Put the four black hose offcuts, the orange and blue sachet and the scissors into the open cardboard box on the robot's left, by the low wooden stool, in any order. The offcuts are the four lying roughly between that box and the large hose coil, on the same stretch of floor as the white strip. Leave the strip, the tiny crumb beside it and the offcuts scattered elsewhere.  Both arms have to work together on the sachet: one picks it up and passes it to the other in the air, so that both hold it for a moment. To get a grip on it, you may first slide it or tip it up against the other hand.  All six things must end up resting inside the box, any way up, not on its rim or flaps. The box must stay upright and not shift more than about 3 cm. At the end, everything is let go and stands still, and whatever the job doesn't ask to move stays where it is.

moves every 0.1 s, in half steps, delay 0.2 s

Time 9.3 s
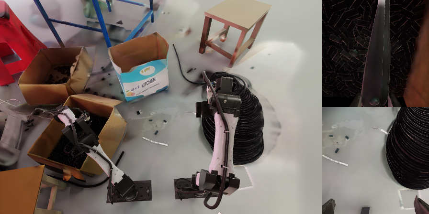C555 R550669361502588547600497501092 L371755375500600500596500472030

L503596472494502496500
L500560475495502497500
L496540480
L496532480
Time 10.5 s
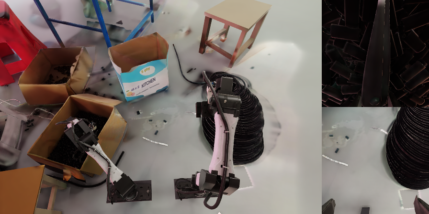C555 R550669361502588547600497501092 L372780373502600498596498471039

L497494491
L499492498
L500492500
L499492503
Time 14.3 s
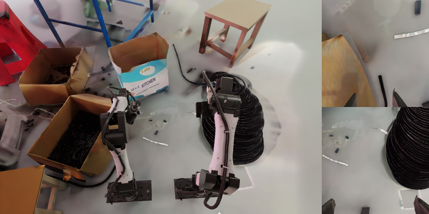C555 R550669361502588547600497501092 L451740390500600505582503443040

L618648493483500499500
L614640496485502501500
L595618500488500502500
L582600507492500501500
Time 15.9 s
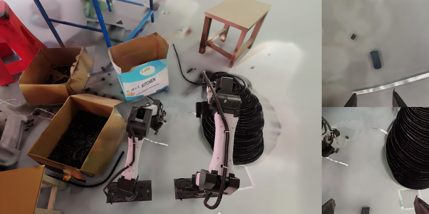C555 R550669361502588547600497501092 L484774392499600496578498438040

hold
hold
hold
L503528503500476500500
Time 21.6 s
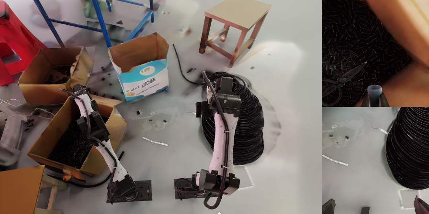C555 R550669361502588547600497501092 L383742405487597520584500554010

L494640489
L496616489
L497592491
L494558494
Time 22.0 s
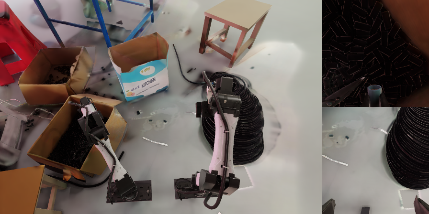C555 R550669361502588547600497501092 L383767404487597519584501553010

L491534499
L490522501
L490520501
L489510499
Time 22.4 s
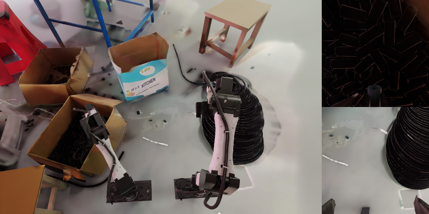C555 R550669361502588547600497501092 L384781403488598518585501553010

L490496501
L490488501
L488488502
L488488502504502499521
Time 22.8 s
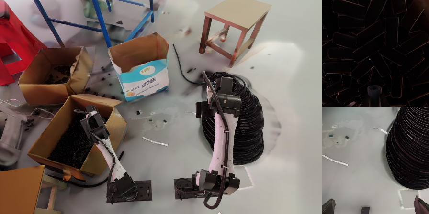C555 R550669361502588547600497501092 L384783402488598518585501553010

L488488502504502499521
L491488503504502501511
L493488504
L498488507
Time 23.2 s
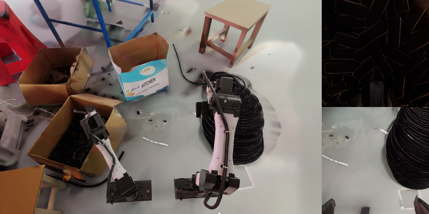C555 R550669361502588547600497501092 L383783402489598518585500553030

L499490504
L499490504
L499490503
L499490503
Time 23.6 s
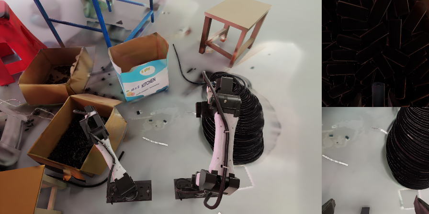C555 R550669361502588547600497501092 L383783402489598519585500552030

L499490503
L497488505
L496488506
L496488506
L496488506
L497488505
L497488505
L497488505
L497492503
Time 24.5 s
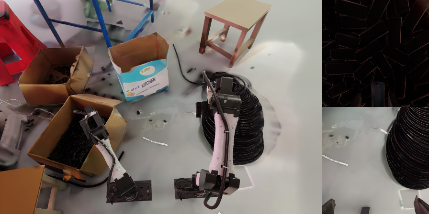C555 R550669361502588547600497501092 L383783402489598519585499552030

L498496501
hold
hold
L504474499
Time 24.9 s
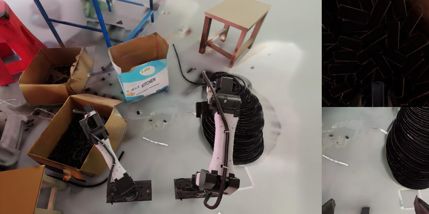C555 R550669361502588547600497501092 L383782403489597520585499552030

L506446500
L509394503
L513356508
L519336513503498501509
L520330517505494503509
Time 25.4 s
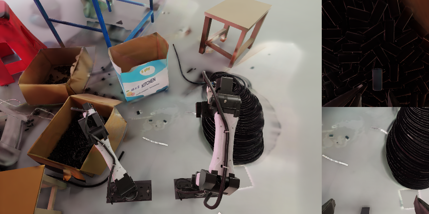C555 R550669361502588547600497501092 L384769401490598518585499552030

L538338527505492503505
L556340534508488504500
L593364539509486503500
L617386542510482505500
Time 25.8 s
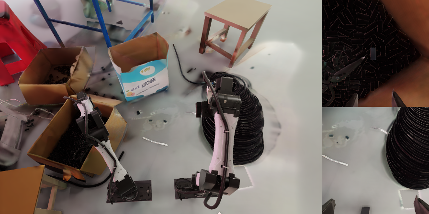C555 R550669361502588547600497501092 L390742401492598516584498555039

L643434537505480503500
L657478528503478501500
L661522516497476499500
L658546513496474499500
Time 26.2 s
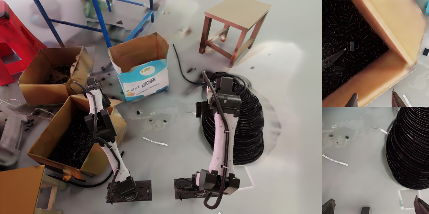C555 R550669361502588547600497501092 L412725408489597522582496557039

L652558513498474501500
L648562514499474503500
L642574510498474501500
L638588511499474503500
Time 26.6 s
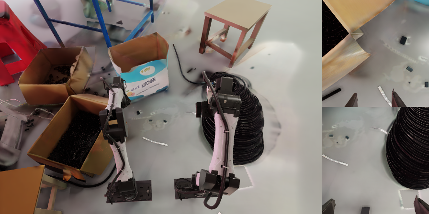C555 R550669361502588547600497501092 L441732411489597521578495562039

L633618507492474503500
L631644501488476502500
L627652502489476504500
L626638513495476504500
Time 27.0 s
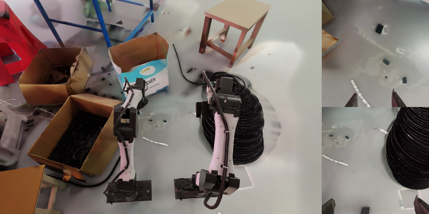C555 R550669361502588547600497501092 L465742414489597522574493567039

L625622522499476504500
L623620523501476504500
L603612512499478504500
L581604503497480505500
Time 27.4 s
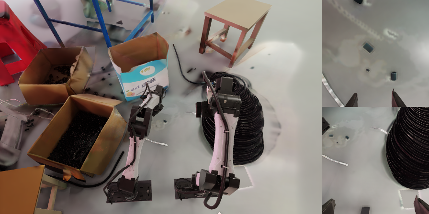C555 R550669361502588547600497501092 L488759417489597520569493572039

L549580501498484507500
L528564501498488507500
L509548497498492507500
L500544494496494508500
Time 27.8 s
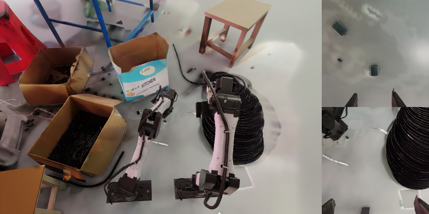C555 R550669361502588547600497501092 L500768419488597520564492576039

L497544491495496510500
L497544491497496509500
L496548489495498510500
L496550482492498509500
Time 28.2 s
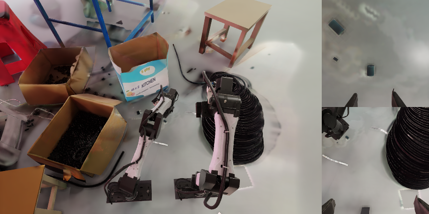C555 R550669361502588547600497501092 L500767420488597520562491578039

L498544486494500506500
L499528490
L499508498
hold
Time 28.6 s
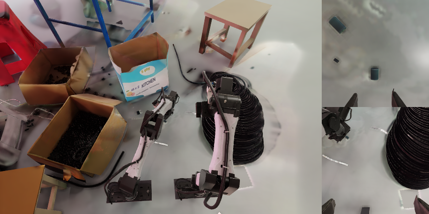C555 R550669361502588547600497501092 L500773417485597517562496578039

hold
hold
hold
hold
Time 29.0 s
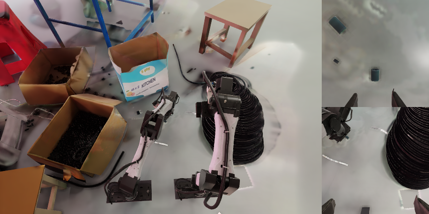C555 R550669361502588547600497501092 L500773418484597518562495578039

L507528502500496500500
L514556504500492500500
L510572499498494501500
L504574492
L499550498
L500530506
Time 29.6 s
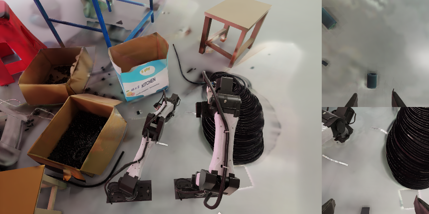C555 R550669361502588547600497501092 L501784417483597516561498580039

L504514511506498498500
L504512511506498498500
L501510510
L501510508
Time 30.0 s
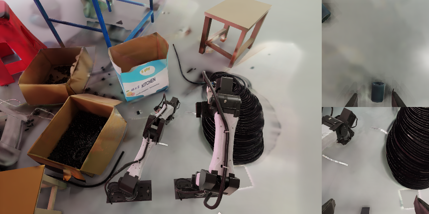C555 R550669361502588547600497501092 L501788417483597516560498580039

L500508506502500499495
L499508503502500499495
L498508501500500500492
L497510497500500500492
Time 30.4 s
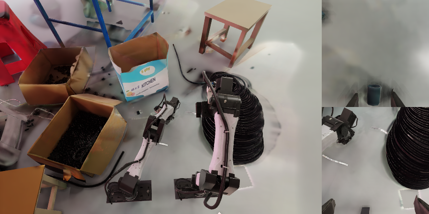C555 R550669361502588547600497501092 L501789418483597517560496580035

L496508495498500501492
L496510493498500501492
L497510492498500501492
L497510492496500499492
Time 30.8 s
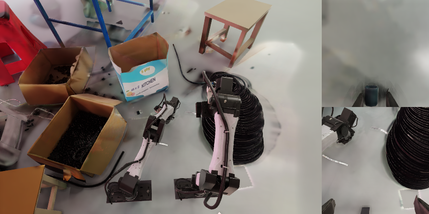C555 R550669361502588547600497501092 L502789419483597518560495580022

L498508494497500499492
L501508496497500499493
L500508494497500497494
L500508494497500497495
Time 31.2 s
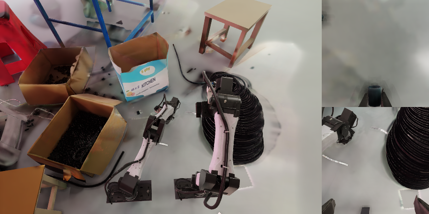C555 R550669361502588547600497501092 L501789419482597518560496580011

L500508494497500497495
L500508494497500497495
L502508493497500497506
L502508493
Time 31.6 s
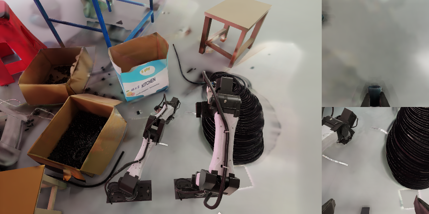C555 R550669361502588547600497501092 L501789419482597518560496580010

L502508493
L500508494
L497482497
L495454497
L460418494501490496500
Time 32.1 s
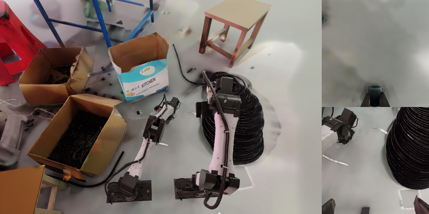C555 R550669361502588547600497501092 L501789419482597518560496580011

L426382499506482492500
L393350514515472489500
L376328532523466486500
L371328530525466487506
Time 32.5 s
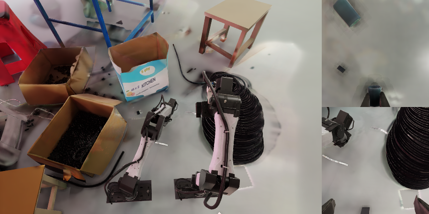C555 R550669361502588547600497501092 L494785412481597512557501582011

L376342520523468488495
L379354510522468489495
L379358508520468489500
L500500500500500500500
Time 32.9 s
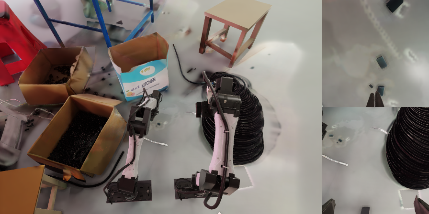C555 R550669361502588547600497501092 L469762413482597517538491592000

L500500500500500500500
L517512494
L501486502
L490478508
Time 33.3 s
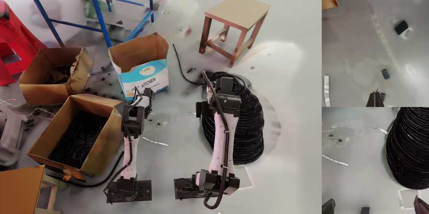C555 R550669361502588547600497501092 L464761413482597516534491594000

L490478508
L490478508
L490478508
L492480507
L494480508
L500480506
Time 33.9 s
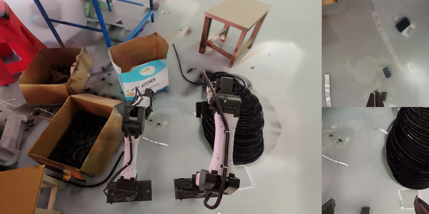C555 R550669361502588547600497501092 L464761413482597516534491594000

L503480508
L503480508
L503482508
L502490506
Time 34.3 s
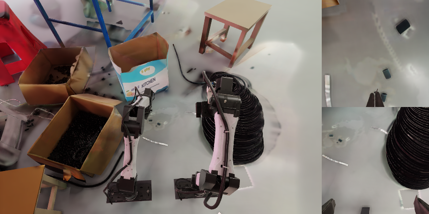C555 R550669361502588547600497501092 L463760413482597517533490594000

L501496504
hold
hold
L505502503498510501540
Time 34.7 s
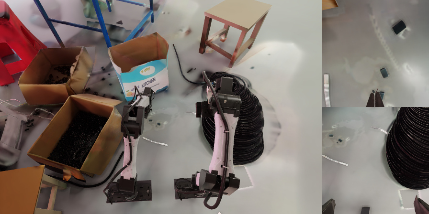C555 R550669361502588547600497501092 L463758414482597518533489594000

L509504503498520501540
L522510503494542500528
L532516500488562502506
L542522501486580502500
L549526503484592503500
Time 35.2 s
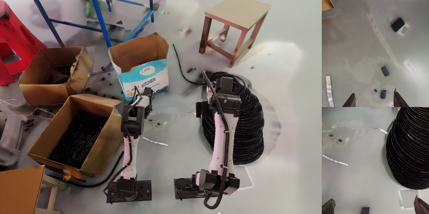C555 R550669361502588547600497501092 L464759414484597517545491589046

L556532503484600503500
L560538503482604504500
L559552495480604504500
L556562490477604506500
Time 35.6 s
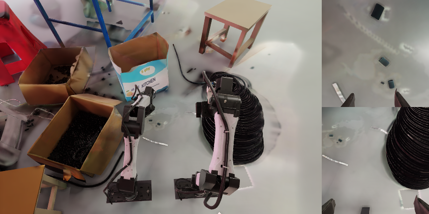C555 R550669361502588547600497501092 L470757416491598519578495562046

L554568484475604506500
L554568486476604504500
L558564489478604503500
L558562489478604503500
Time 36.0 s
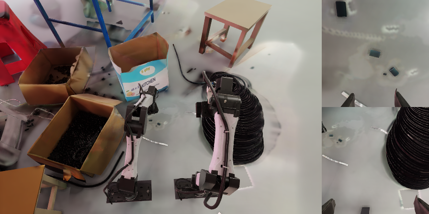C555 R550669361502588547600497501092 L477760416496599514598501520046

L556562490480602502500
L553562489482598502500
L544560488484582501500
L538558487484568501500
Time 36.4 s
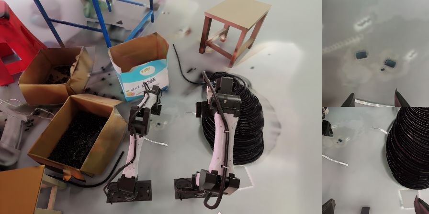C555 R550669361502588547600497501092 L484763416499600506596503473046

L531554486487550500500
L525552487489536499500
L520548483489524499500
L516548484491516499500
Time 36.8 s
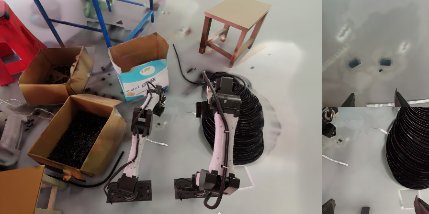C555 R550669361502588547600497501092 L487765416499600503586502449046

L515548482491512499500
L515548480489510499500
L514550479489508499500
L513542483491506499500
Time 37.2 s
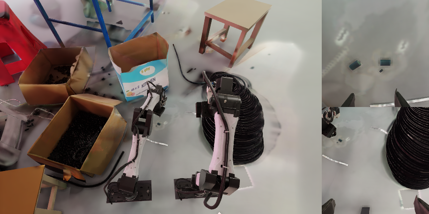C555 R550669361502588547600497501092 L488765416499600503584502445046

L508526487495504497500
L504510494
L499502498
L497502497
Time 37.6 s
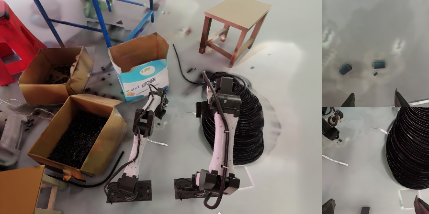C555 R550669361502588547600497501092 L489770414500600499582499443046

L497502497
L497502497
hold
L499496503
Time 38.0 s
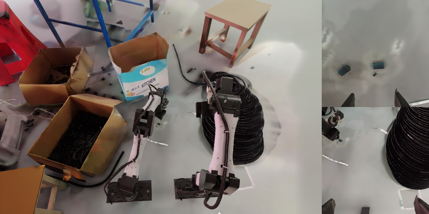C555 R550669361502588547600497501092 L489771413500600498582499443046

L499494503
L499494503
L499492504
L499492504
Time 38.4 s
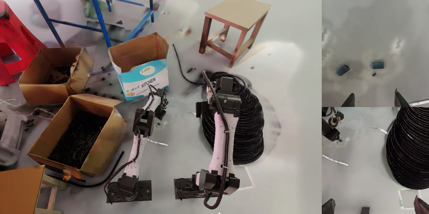C555 R550669361502588547600497501092 L489772413500600498582498443046

L501492504
L503526497501494502500
L505560490499488503500
L501574485497488503500
L500584481493492504500
L496584476489494506500
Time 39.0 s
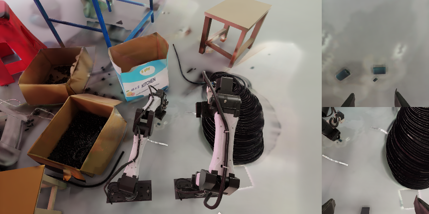C555 R550669361502588547600497501092 L490775415501600502584500445046

L496578476489496506500
L498558488495498504500
L502538499
L503530501
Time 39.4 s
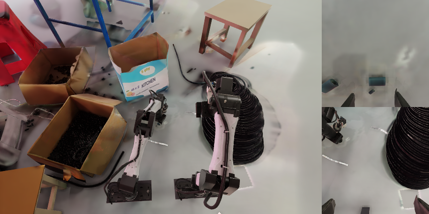C555 R550669361502588547600497501092 L489785412500600497584498446046

L502530499
L501530497499498503495
L501526497499498503495
L502522499501498502492
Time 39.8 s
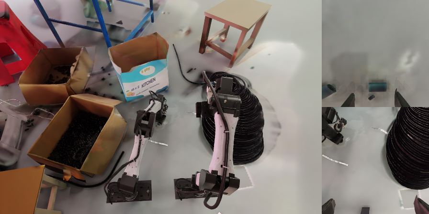C555 R550669361502588547600497501092 L489786412500600497584498446045

L503520501501498502492
L501520497499498503492
L501518496499498503492
L499512496499498503492
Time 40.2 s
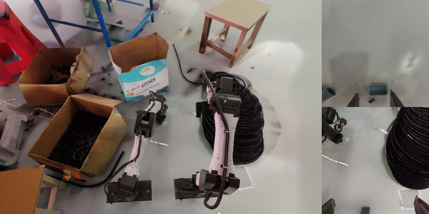C555 R550669361502588547600497501092 L490787412500600498584499446034

L500502500501500502492
L499500503501500502492
L499500503500500500492
L499500503500500500492
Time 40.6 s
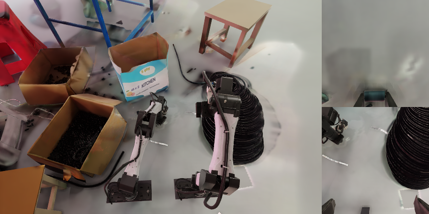C555 R550669361502588547600497501092 L490789412500600497585498447021

L498500501500500500492
L497500499500500500493
L497500497498500501495
L497500497498500501506
